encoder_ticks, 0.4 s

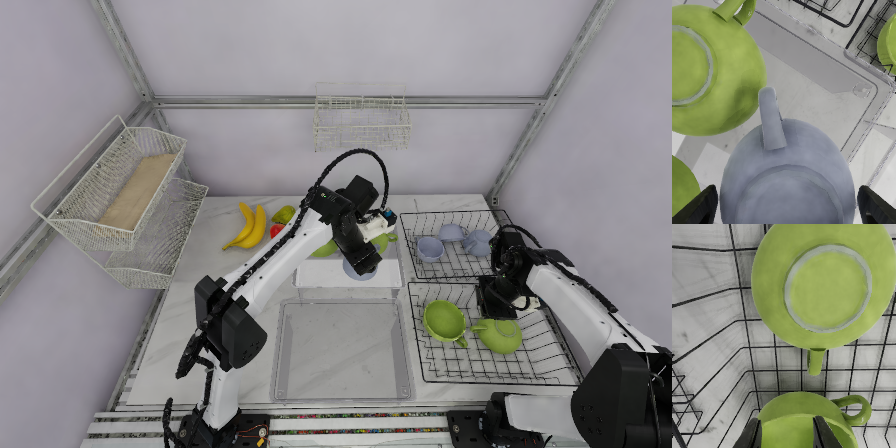R joints -5 81 59 -65 1 90, 242 -326 99, 5 -2 -100, -100 8 -5, 33. L joints -40 117 122 -75 8 19, 338 -14 206, 17 -33 -93, -87 -49 1, 83. Camera -55 59 796, 64 -1 -76, -1 -100 1
1993,2969,2721,1305,2062,3073,33,1593,3376,3439,1196,2141,2259,83

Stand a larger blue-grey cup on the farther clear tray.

1992,2976,2707,1267,2072,3081,33,1593,3361,3429,1200,2139,2252,43
